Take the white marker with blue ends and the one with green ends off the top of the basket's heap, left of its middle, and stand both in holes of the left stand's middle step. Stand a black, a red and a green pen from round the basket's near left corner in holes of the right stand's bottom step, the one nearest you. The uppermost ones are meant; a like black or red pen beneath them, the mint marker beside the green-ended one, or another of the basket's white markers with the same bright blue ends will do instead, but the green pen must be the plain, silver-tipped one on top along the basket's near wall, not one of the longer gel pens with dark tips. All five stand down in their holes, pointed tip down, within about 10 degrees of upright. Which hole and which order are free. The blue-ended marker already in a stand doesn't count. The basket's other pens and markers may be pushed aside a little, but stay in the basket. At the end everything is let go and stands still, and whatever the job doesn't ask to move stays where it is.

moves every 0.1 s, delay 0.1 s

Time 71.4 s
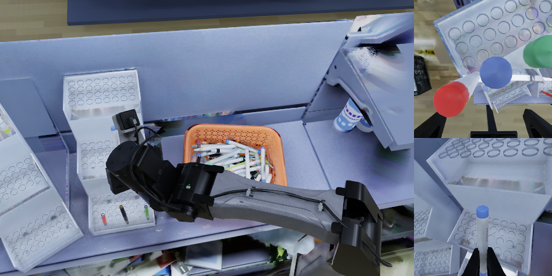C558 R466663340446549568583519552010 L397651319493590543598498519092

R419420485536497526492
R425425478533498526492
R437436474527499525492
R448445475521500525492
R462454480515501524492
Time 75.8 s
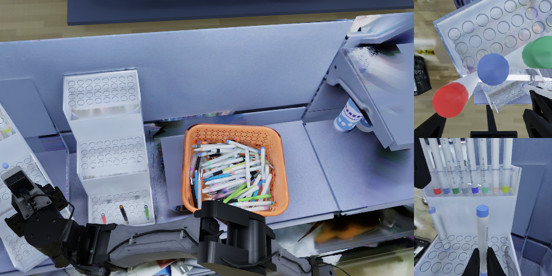C558 R422670326433507574574503567010 L397651319493590543598498519092

R501510500500500496492
R501508500500500496492
R501508500500500497492
R501508500500500497492
R501508500500500496492
R501507500500500497492
R501507500500500497492
R501506500
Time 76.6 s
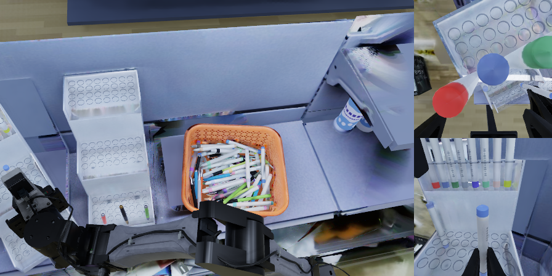C558 R421672326433509574574501567010 L397651319493590543598498519092

R501505500
R501504500
R501504500
R501504500
R501504500
R501504500
R501504500
R501504500
R500503500
R500503500
R500503500
R500502500
R500502500
R500502500
R500502500
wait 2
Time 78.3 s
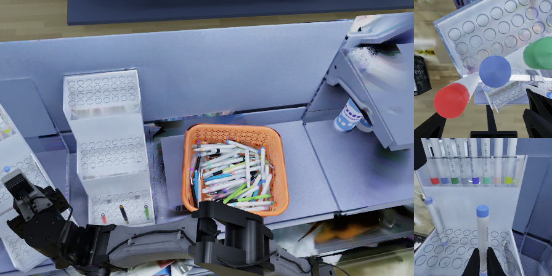C558 R422673326433510574574500567010 L397651319493590543598498519092

R500498500
R500497500
R500497500
R500497501500500501514
R500497501500500501513
R500497500500500501510
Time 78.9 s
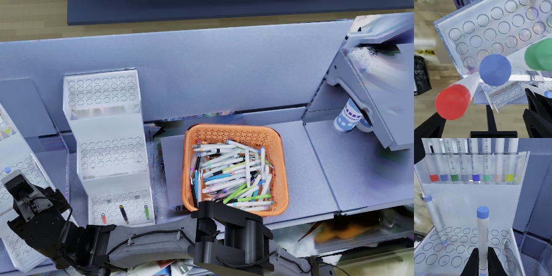C558 R422674326433510574574500567017 L397651319493590543598498519092

R500496499
R500496500
R500496500
R500496500
R500496500
R500496500
R500496500
R500496500
R500496500
R500496500
R500496500
R500496500
R500497500
R500497500
R500497500
R500497500
R500497500
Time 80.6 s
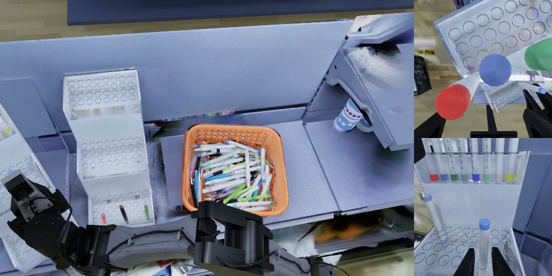C558 R422674326433510574574500567022 L397651319493590543598498519092

R500498500
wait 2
R507499494498500500500
R513499488496500499500
R523496492489499500500
R529485494483498502500
R541481509474499504500
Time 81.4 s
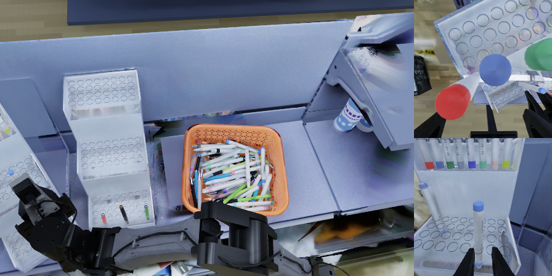C558 R426677325434515573574501567022 L397651319493590543598498519092

R548481521467500506500
R561487532461504507500
R569495535457507506500
R575502525456508506500
R577506514456509506500
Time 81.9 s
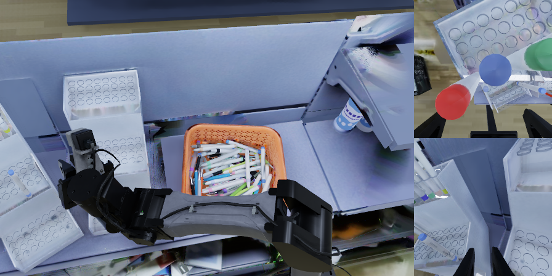C558 R450665339436535568576538553022 L397651319493590543598498519092

R575512506459511505500
R571516503461512504500
R569523502461515503500
R569528502461517503500
R567532502462520502500
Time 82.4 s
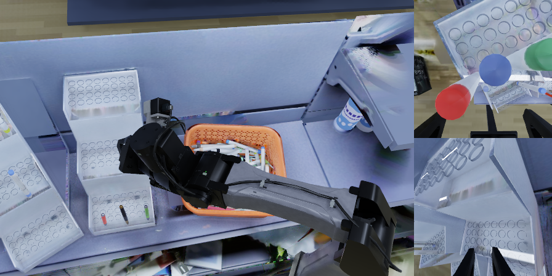C558 R475665346442554561577560520022 L397651319493590543598498519092

R565532502463521502500
R560533503465523502500
R558535504466524502500
R555537506468525501500
R554538507469526501500
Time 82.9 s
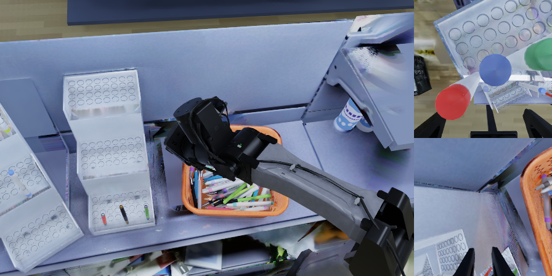C558 R499675355457573553572563472022 L397651319493590543598498519092

R552541510469527500500
R551546512468528499500
R547549509469526498500
R542542507472524499500
R532532503477519500500
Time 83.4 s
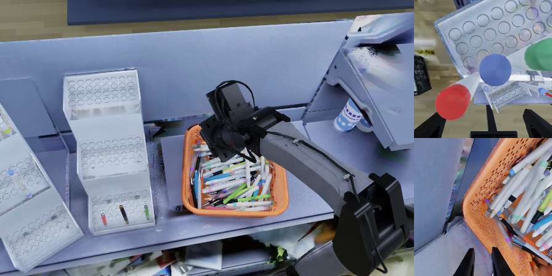C558 R520690365475588541554548430022 L397651319493590543598498519092

R526527502480516499500
R518527497482511498500
R513527494484507497500
R508521491487504498500
R504514490489502498500
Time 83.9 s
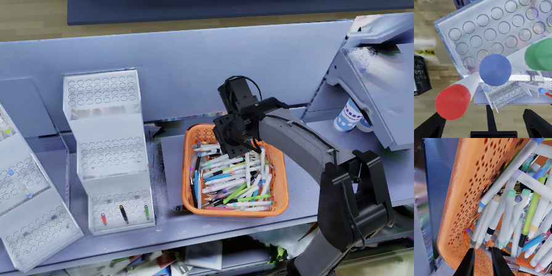C558 R529701369483594530541534416022 L397651319493590543598498519092

R503507490491502499500
R503505490492502499500
R503503491492502499500
R502503491493501499500
R502503491493501499500
R503503490493501499500
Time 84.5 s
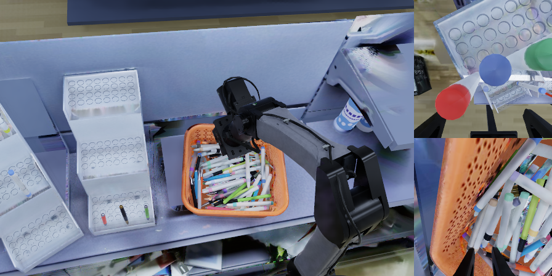C558 R529703370484595528541532415022 L397651319493590543598498519092

R503503490493501499500
R503503491494501499500
R503502493496501499500
R502502495
R501501498
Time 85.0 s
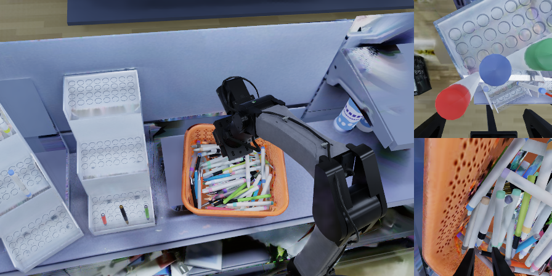C558 R530704368485596523540527413022 L397651319493590543598498519092

hold
hold
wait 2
R500503500499500500495
R500506500498500500495
R501513499496500499500
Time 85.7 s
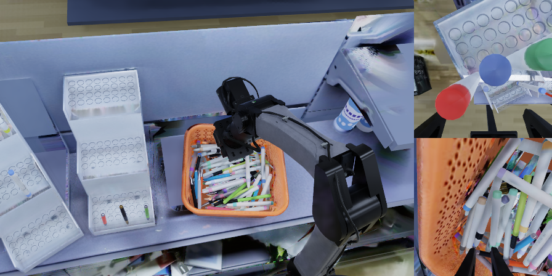C558 R530704367485596522540526412019 L397651319493590543598498519092

R501517498495500498500
R501516498496500498500
R501513498496500498500
R501510498497500499500
R500510498497500499500
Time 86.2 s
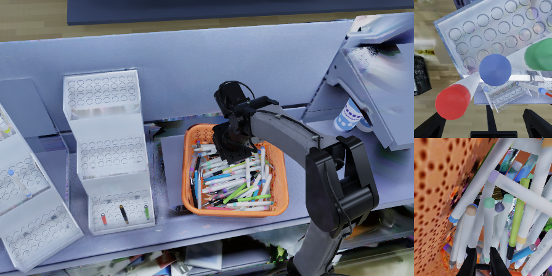C558 R531710366488598516541520411017 L397651319493590543598498519092

R500509499
R501509498498500499500
R501509499498500498500
R501509499
R501507499
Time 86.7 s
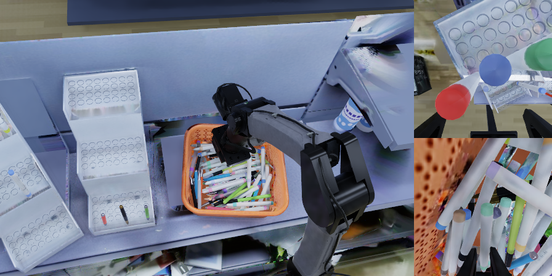C558 R531713366489599513541516410017 L397651319493590543598498519092

R500503500
hold
hold
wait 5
R500501500500500500483
R500501500500500500483
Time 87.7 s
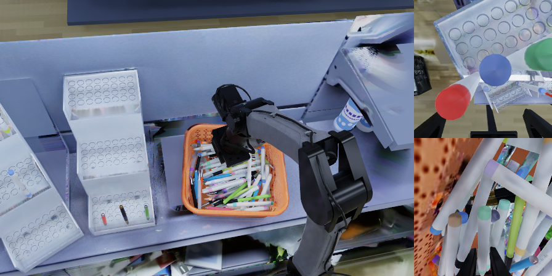C558 R531714365489599512541515410014 L397651319493590543598498519092

R500502499499500500491
R500501499499500500492
R500501499499500500492
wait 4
R504496492496500498491
R507491485493500497492
R508470484493499496492
R509450483494498496492
R500434492503493498492
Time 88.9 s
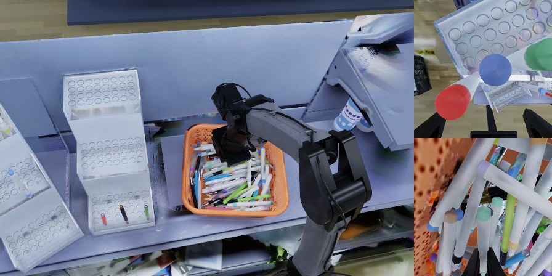C558 R531712364491599508541511409010 L397651319493590543598498519092

R493426497511488499492
R484428493520479500492
R476433489526473500492
R474441482528469499492
R474447480530468498492
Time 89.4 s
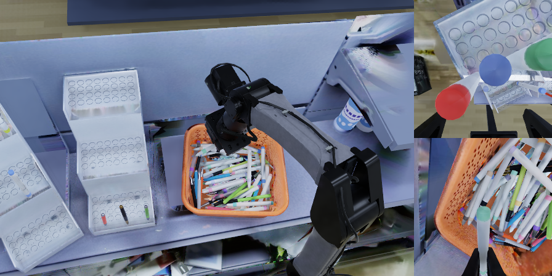C558 R524690362486597521556525421010 L397651319493590543598498519092

R474453480532468498492
R472453483534468499492
R468451490536470500492
R465448496538471502492
R459447501539473502492
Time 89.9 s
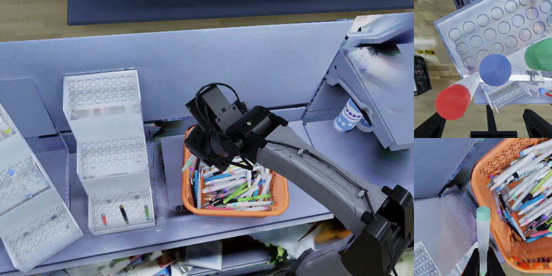C558 R511676350474588541582542461010 L397651319493590543598498519092

R456446504540474502492
R450442507542476503492
R446440508543478504492
R440438508544481504492
R435440509544484504492
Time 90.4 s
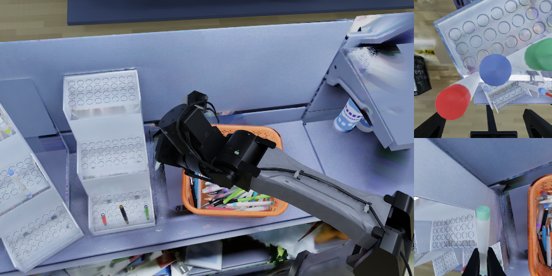C558 R491664347456568559587548510010 L397651319493590543598498519092

R430444509543487503492
R428440508543490505492
R427434502544492507492
R428431495544494509492
R432438485541496509492
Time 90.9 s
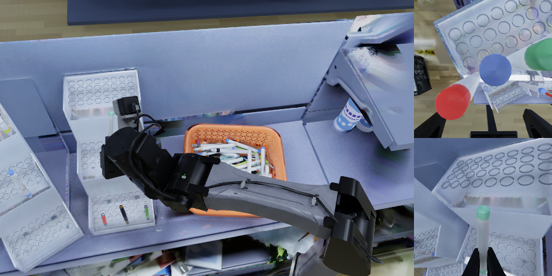C558 R463659345444544570583530547010 L397651319493590543598498519092

R437444478537498510492
R448454476531500510492
R458462476525501510492
R471469482519501511492
R478473486514501511492
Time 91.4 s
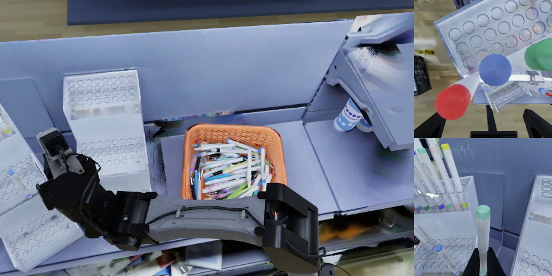C558 R437658333436521574577509564010 L397651319493590543598498519092

R486477494509502511492
R491480499506502510492
R495479502505502510492
R498478503504502509492
R499478503504502509492
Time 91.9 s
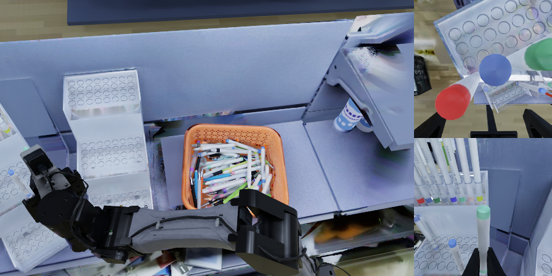C558 R431663330435516574576505565010 L397651319493590543598498519092

R500479503503502508492
R500479503503502507492
R501479503503502507492
R501478503503502507492
R501477503503502507492
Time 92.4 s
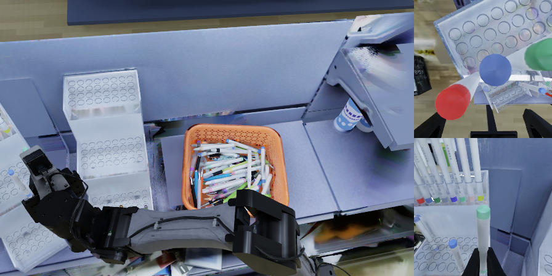C558 R431663330435515574576506565010 L397651319493590543598498519092

R501477503503502507492
R501477502503502507492
R501478502503502507492
R501481502503502506492
R501484502502501505492
R501489501501501503492
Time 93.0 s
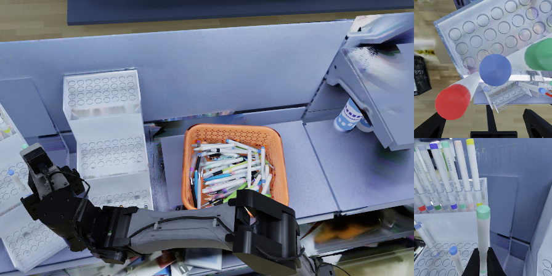C558 R431660331436511576576507564010 L397651319493590543598498519092

R501493500
R501496499
R501498500
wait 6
R499503498
R497507497500499499492
R496512497499499498492
R495518497499499497492
R494522497499499496492
R493526498499499495492
R492532498499499493492
R492537497499499492492
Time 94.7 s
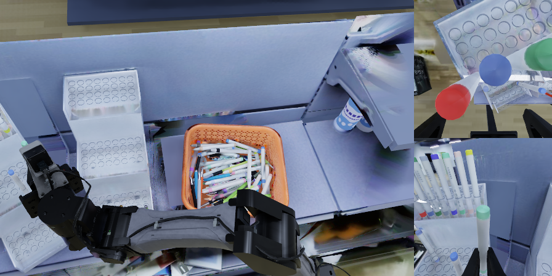C558 R431659331436509576577508563010 L397651319493590543598498519092

R492535498499499493492
R493533497499499493492
R494532497499499493492
R494532497499499493492
R494532497499499492492
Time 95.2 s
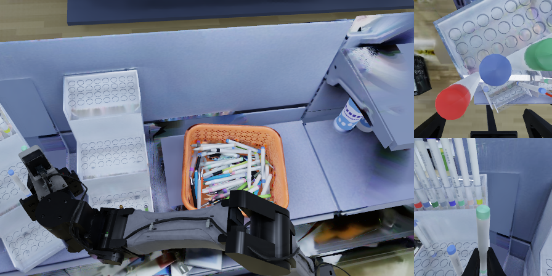C558 R430663331436512576577506563010 L397651319493590543598498519092

R494533497499499493492
R494533497499499493492
R494532498499499493492
R495529498499499493492
R496527498499499494492
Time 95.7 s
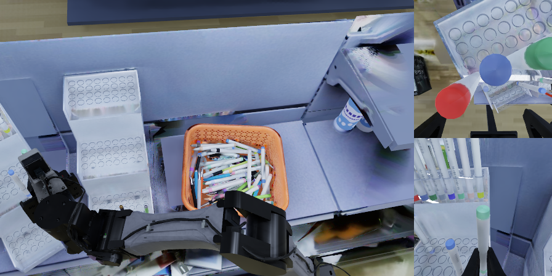C558 R429666331436513576577504564010 L397651319493590543598498519092

R496525498499499494492
R496525498499499494492
R496525498499499494492
R497522498499499495492
R499515499499500496492
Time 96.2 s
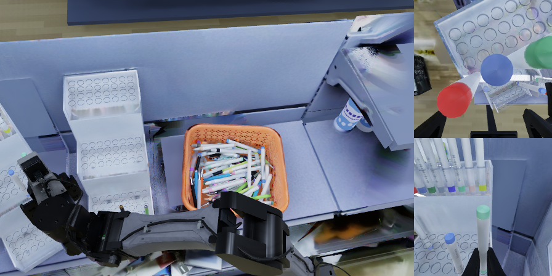C558 R428670331437515576577503564010 L397651319493590543598498519092

R500507499
R500502499
hold
hold
R500500499500500500514
R500500499500500500513
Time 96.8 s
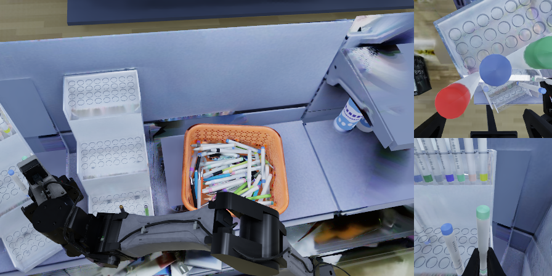C558 R428673331437517576577501564011 L397651319493590543598498519092

R500500499500500500510
hold
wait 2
R505497498
R509495496500502500500
R518490487
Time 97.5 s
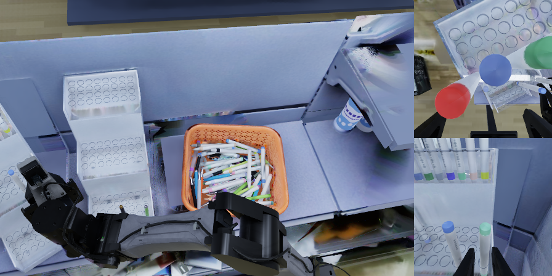C558 R428673331437518575577500564022 L397651319493590543598498519092

R527485479500503500500
R532476475
R532463475500503504500
R527459481500502506500
R524465486500501505500
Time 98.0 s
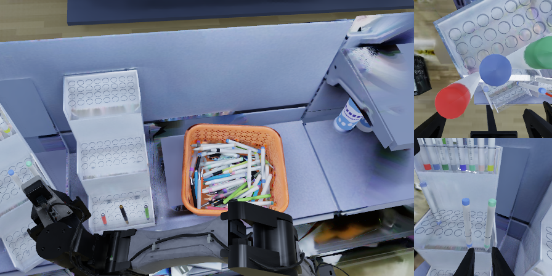C558 R434671320437519575576497565022 L397651319493590543598498519092

R519478494499501503500
R515487499
R512491502
R511491502
R511490502500502502500
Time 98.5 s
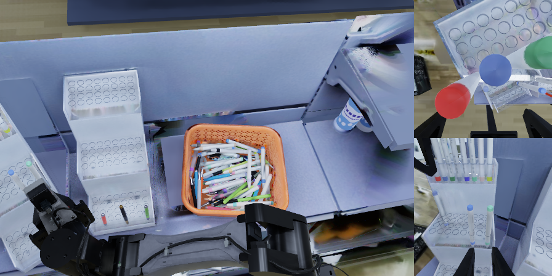C558 R437667317436518574576499565022 L397651319493590543598498519092

R511489502500502503500
R509489502500502503500
R505489502500501503500
R502493501
hold
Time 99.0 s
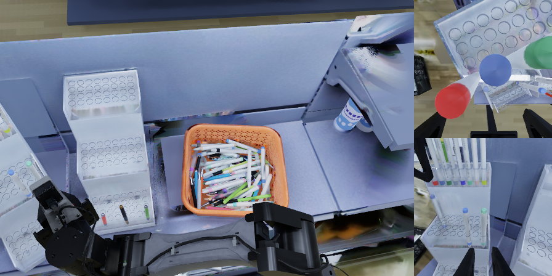C558 R439664318437517576577500564022 L397651319493590543598498519092

hold
hold
hold
hold
hold
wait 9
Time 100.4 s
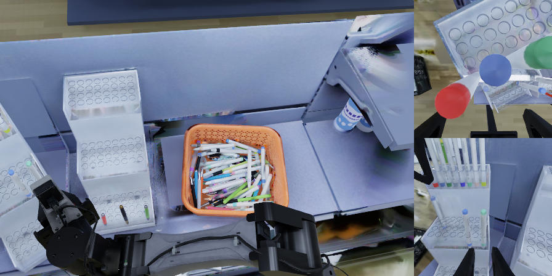C558 R440664318437517576577501564022 L397651319493590543598498519092

done
